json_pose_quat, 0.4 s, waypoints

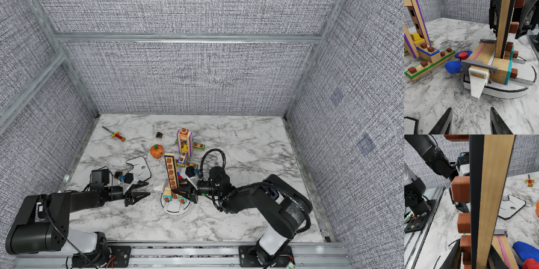R 215 37 134, 10 98 -14, 98 -12 -15, 26. L 234 167 76, 27 -92 -29, -95 -30 5, 44. Camera -128 -60 869, 64 -1 -77, 0 -100 1
{"right": {"position": [0.215, 0.037, 0.134], "rotation": [0.475, -0.597, -0.463, -0.452], "gripper": 0.026}, "left": {"position": [0.234, 0.167, 0.076], "rotation": [0.368, 0.656, -0.463, 0.469], "gripper": 0.044}}

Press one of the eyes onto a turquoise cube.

{"right": {"position": [0.256, 0.033, 0.196], "rotation": [0.552, -0.636, -0.366, -0.397], "gripper": 0.000}, "left": {"position": [0.243, 0.202, 0.092], "rotation": [0.298, 0.772, -0.367, 0.424], "gripper": 0.045}}
